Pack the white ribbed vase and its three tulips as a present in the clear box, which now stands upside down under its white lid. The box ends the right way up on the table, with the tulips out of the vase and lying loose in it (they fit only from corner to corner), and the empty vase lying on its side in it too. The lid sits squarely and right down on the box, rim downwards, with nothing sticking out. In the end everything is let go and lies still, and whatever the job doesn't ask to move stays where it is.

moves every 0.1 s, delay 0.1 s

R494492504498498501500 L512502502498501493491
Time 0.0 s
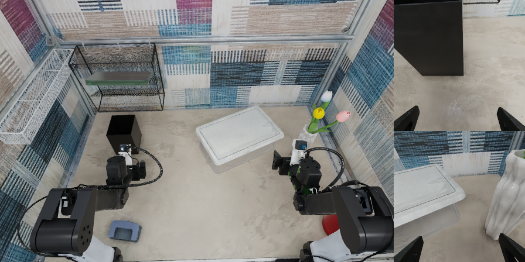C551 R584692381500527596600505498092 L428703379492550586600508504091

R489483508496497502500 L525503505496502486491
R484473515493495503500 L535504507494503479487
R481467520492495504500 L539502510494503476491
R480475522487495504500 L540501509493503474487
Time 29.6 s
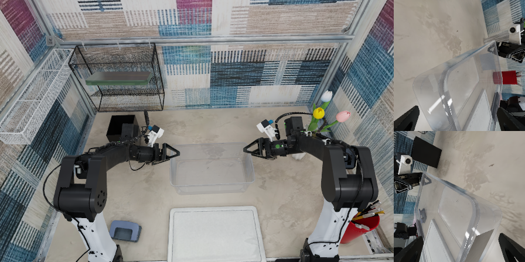C551 R546694382413546519550579535091 L473695379585548523553421470091

R498492494 L501486500505502500500
R499492494 L501486500505502500500
R499493495 L501488500504501499500
R499496497 L501491500
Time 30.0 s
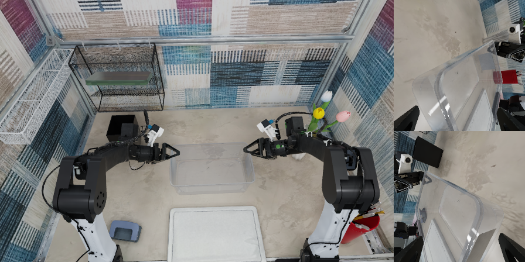C551 R546692381413545520549578538091 L473692379585547523552422466091

R499500497 L501496500
R499502498
R500502499
hold
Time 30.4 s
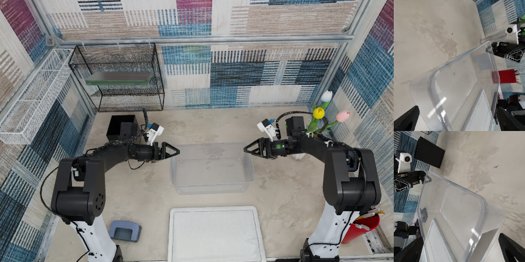C551 R546692381413545520549578538091 L473691379586546524552422465091

hold
R501489490 L499495496
R503477481 L498490491
R504471478 L498487489
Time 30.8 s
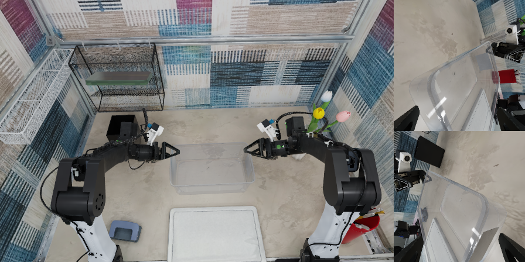C551 R546690379413545519549579537091 L473690379586546524552422464091

R509470480502504498500 L497484484
R513475482503507497500 L497485481
R518486488505513494493 L494490476495499502500
R521492497507518492493 L492493473494498503500
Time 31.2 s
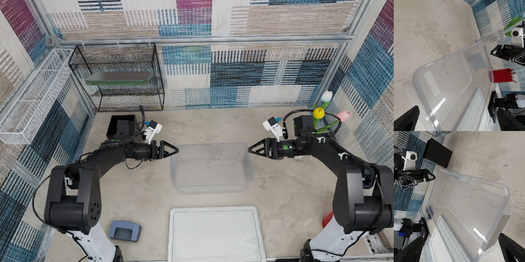C551 R548679372414544525551576540088 L473683375586545525551423463091

R524497506510522490491 L490496471493497504500
R525496513512524490495 L489499471493497505500
R527494517514526490493 L489505470492496507493
R528491519515527490495 L489511469491496509493
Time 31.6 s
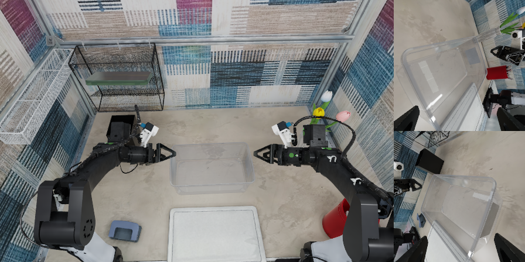C551 R552678369422548541562569538079 L471678367585547525553423465090

R530489520516528490492 L490517466489495510493
R531487521517528491495 L490519465489495511500
R531485521518528492493 L492522465488495511494
R532484520518528492495 L494523465488495511500
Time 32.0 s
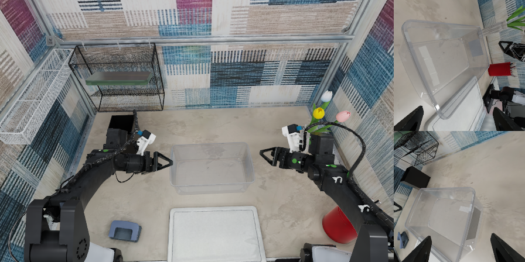C551 R560677369440546565577557530070 L469679357580554525560425471080

R533481520519528493492 L497525465487495511494
R533478519520528493495 L499525464487496511500
R535477518520529494492 L499525465486496511495
R537475517521529495495 L499525466486495511500
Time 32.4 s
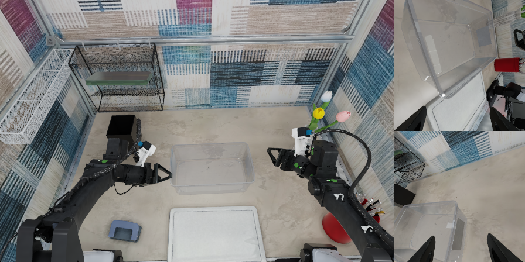C551 R567675371457541581585548521061 L469683347576561522565428477073

R539473517521529495493 L499527466486495511494
R540472516522529496495 L499527466486495511500
R541470515522529496492 L498527467487495511494
R542469512523529497495 L498526467487495511500
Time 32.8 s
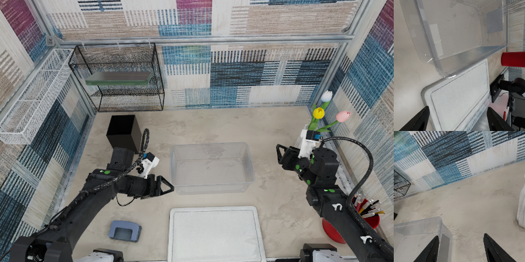C551 R576672373481529594592538507051 L471688336570569517571432483066

R544467511524529497492 L497526466487495511495
R545467510524529497495 L497526467487495511500
R546469509523529497493 L496526467487494511494
R547470507523530497495 L496526467487494512500
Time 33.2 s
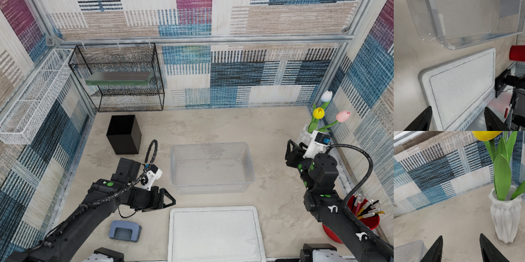C551 R586669376504514599594534491042 L472693326566574511575435488059

R547472504523528497492 L494525468487494511494
R545473501522526497495 L492522472488494511500
R540474499521523497500 L491521477489494510500
R531474497518518498500 L491517484492495509500
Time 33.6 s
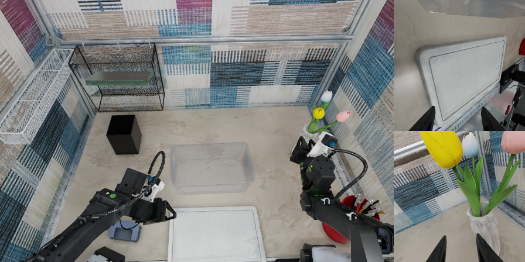C551 R596667378524501597592532477035 L473697318561579506579439494053

R527476496516515499495 L491516486493495508500
R524480494514513499495 L492515487493496508500
R524485495512513499500 L492514486493496508500
R522490495510512500500 L492514487493496508500
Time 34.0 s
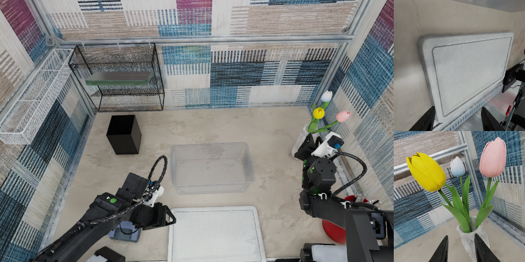C551 R601664378532491594591532472031 L473698314559581505581441496053

R520490495510511500500 L492514488494496507500
R520490494510511500500 L492514488494496507500
R520491495509511500500 L492514488494497507500
R517491495508510500500 L492513490495497507500
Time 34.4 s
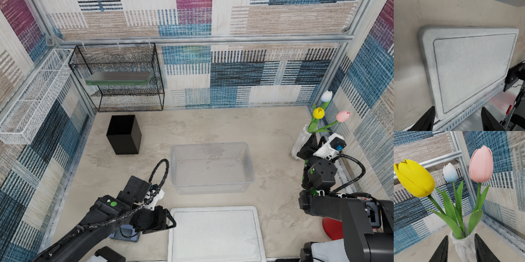C551 R604664378537487592589532469031 L473699312558582503582442498053

R514491494507508500500 L492512493495497507500
R511491495506507500500 L492511494496497506500
R510493495505506501500 L492510495496497506500
R510495496504506501500 L492510495496497506500
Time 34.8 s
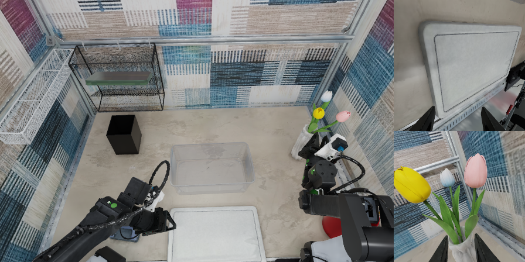C551 R605663378539484591589532468031 L472700311557582503582443499053

R510496496504506501500 L492510496496497506500
R508497497503505501500 L494509496497498505500
R506498498502503501500 L496507497497499504500
R503498498 L498504498
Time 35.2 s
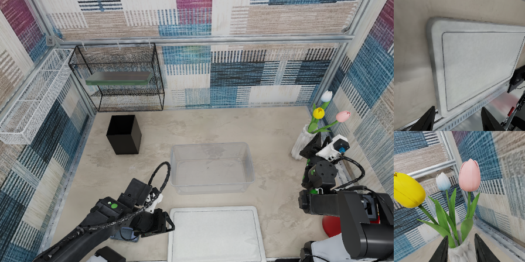C551 R607662377543482588587534465031 L471702310553585502584447502053

L499502500
hold
hold
hold
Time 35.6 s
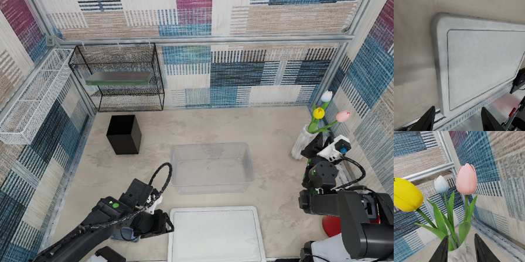C551 R608662377544481588587534464031 L470703310552585500585448503053

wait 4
L501498501
L501498501
R507497507499499502500
R515494513498497504500
R518491521499497504500 L501498501
R514487526500495503500
R507491528500495502500 L501498500
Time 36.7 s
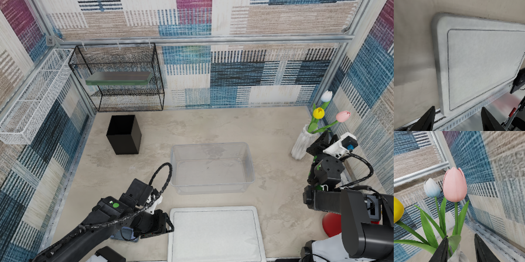C551 R614659380545482587585537463031 L470703310552585500585448503053

R506498528498496501500 L501498500
R504501525498497501500
R504499521499497500500
R502497514500498500495
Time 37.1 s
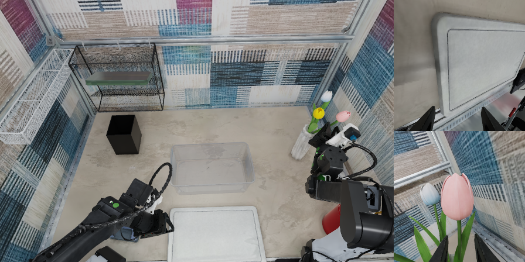C551 R616659386544484589586538464031 L470703310552585500585448503053

R500496509500498500495
R499497506500498500492
R499496506500498500492
R499495505501499500492
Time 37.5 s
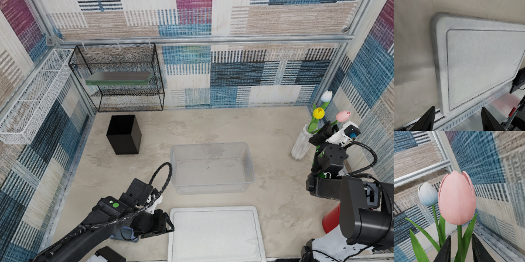C551 R617660388543485589586538465020 L471702310552585500585448503053

R499495505501499500492
R499495504501499499492
R499498503500499500494
R499501502499499500495
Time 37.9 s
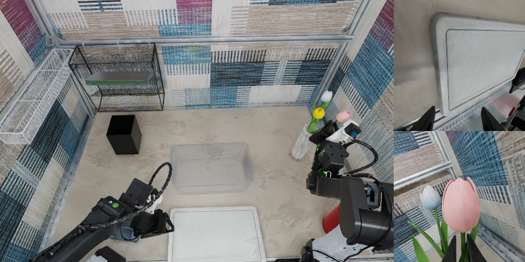C551 R617658389542484589586538466010 L471702310552585501585448503053

R500502501499500500495
R500501500500500500495
R500501500500500500495
hold
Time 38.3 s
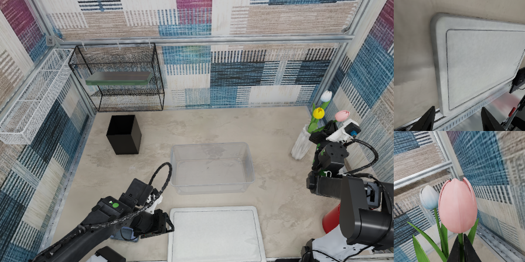C551 R617658389542484589586538466004 L471702310552585501585448503053

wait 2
R500490500500500500506
R500480500
R501466499499500499500
R501454497
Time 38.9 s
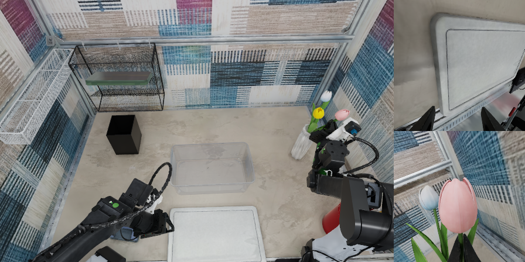C551 R617657390542486590586537465003 L471702310552585501585448503053

R501443496
R502441496498500498500
R502441496496500498500
R502441496495500498500
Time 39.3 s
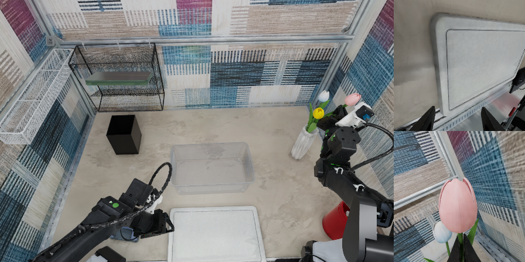C551 R617635390541481589587538468004 L471702310552585501585448503053

R501445495493500497500
R501448495492500497500
R497459491490499494500
R494469487488497492500
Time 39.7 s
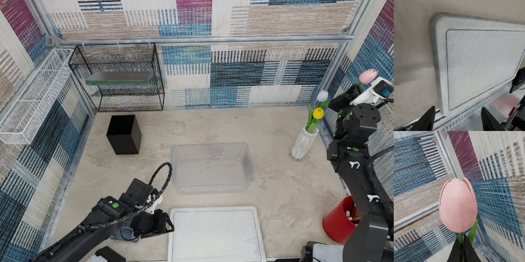C551 R618614390540482590588535468004 L471702310552585501585448503053

R486488483485494488500
R481498481484491485500
R474506480483489482500
R470509481483487481500
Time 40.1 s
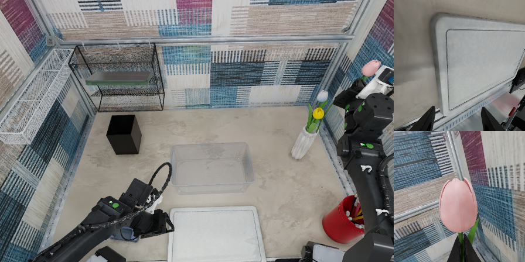C551 R613611386532491594593521471004 L471702310552585501585448503053

R466511482484485480500
R463514483484484481500
R460516485485483481500
R457518486486482482500
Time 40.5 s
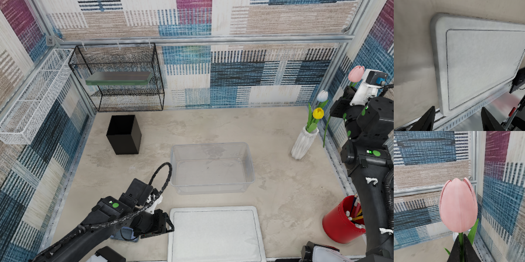C551 R605615382517502598598501483004 L471702310552585501585448503053

R455519487486481482500
R455520487487481482500
R455520488487480483500
R454518488489480484500
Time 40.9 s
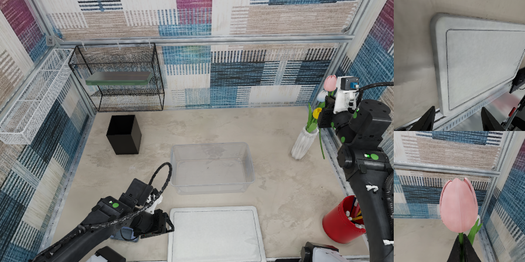C551 R591623381499517599599486504004 L471702310552585501585448503053

R468509489493486488500
R468509490494486488500
R467510490493485488500
R471507491495487490500
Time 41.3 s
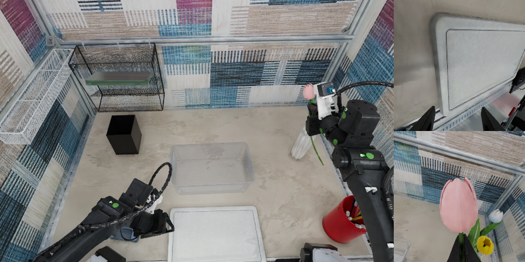C551 R582628379487526596596478519004 L471702310552585501585448503053

R469510492494486490500
R466515492492485489500
R471511493494487491500
R469512492493485490500
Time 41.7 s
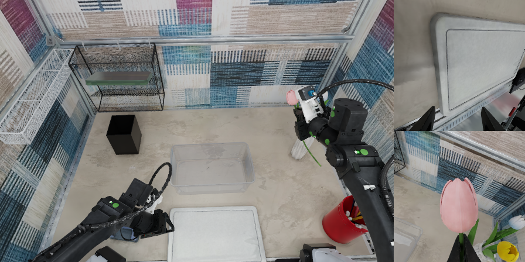C551 R570632378474537589588472537004 L471702310552585501585448503053

R467514491493485489500
R470510492495486491500
R468513491494485490500
R468514491493485490500
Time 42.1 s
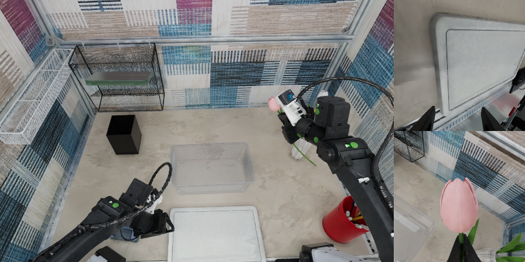C551 R561638377466546582580468551004 L471702310552585501585448503053

R471509492495487491500
R469512490495486490500
R468514489494485489500
R473511491495487491500
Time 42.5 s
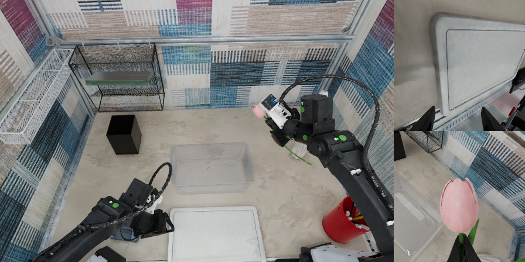C551 R551641376458554573570467564004 L471702310552585501585448503053

R472513491495487490500
R471515489494486489500
R473511489496487490500
R472513489496486489500
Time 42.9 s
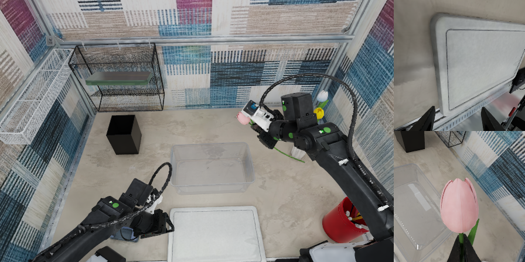C551 R538647374452563560554467577004 L471702310552585501585448503053

R472515488495486488500
R475512490496488490500
R473515489495487489500
R472518487495486488500
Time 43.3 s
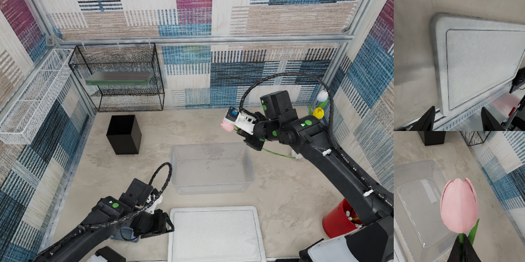C551 R529651372450571550540468586004 L471702310552585501585448503053

R475514488496487489500
R473517486496486489500
R473518486496486488500
R476515487496487489500
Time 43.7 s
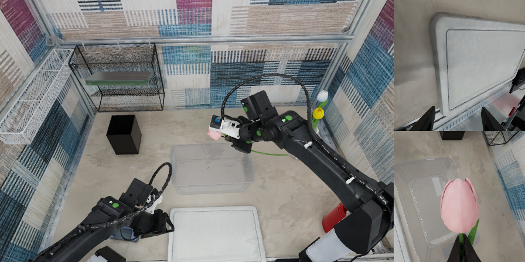C551 R518657369451578539524470592004 L471702310552585501585448503053

R474518486496486488500
R474520484495485487500
R477518485496486488500
R475521483495485488500
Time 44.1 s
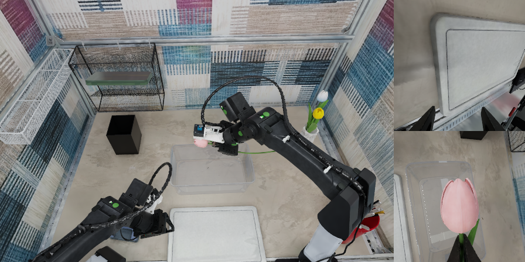C551 R506662366453584527507473596004 L471702310552585501585448503053

R477524482495485488500
R478521484496486489500
R477524482495485488500
R478525482495485488500
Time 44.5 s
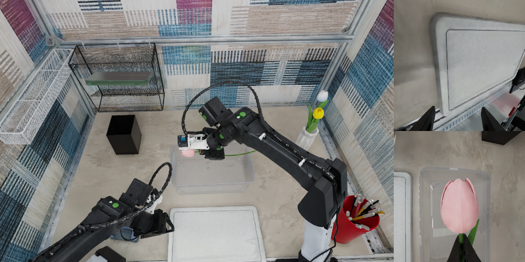C551 R497669363458589517491477597004 L471702310552585501585448503053

R480524483495486488500
R490519485496490490500
R495516486496491491500
R497513488497492492500
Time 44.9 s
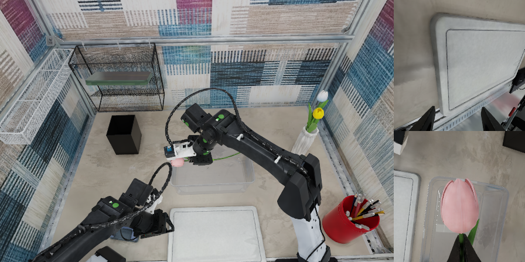C551 R490675360463592509480482596004 L471702310552585501585448503053

R495513489497492493500
R495515488497492493500
R497514488496493493500
R498511489497494494500
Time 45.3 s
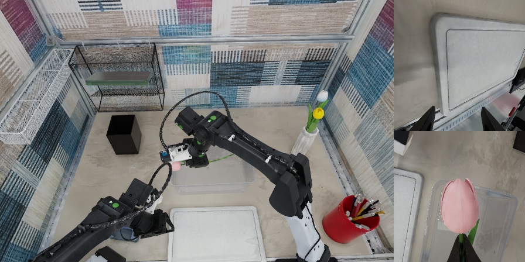C551 R487679359466594505474485595004 L471702310552585501585448503053

R499509490497494495500
R500509489497494495500
R499509489497494495500
R499508489497495495500
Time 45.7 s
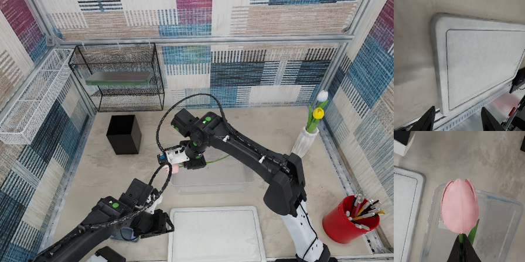C551 R485681358468595503470487594004 L471702310552585501585448503053

R501506490497495496500
R503504490497496496500
R504503491498497497500
R504503492498497497500
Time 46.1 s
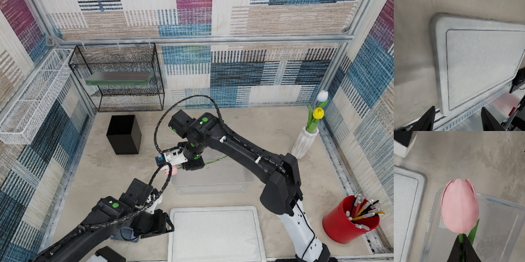C551 R484682358469595502468488594004 L471702310552585501585448503053

R504504492498497497500
R504503492498498497500
R503503494498499498500
R502502496
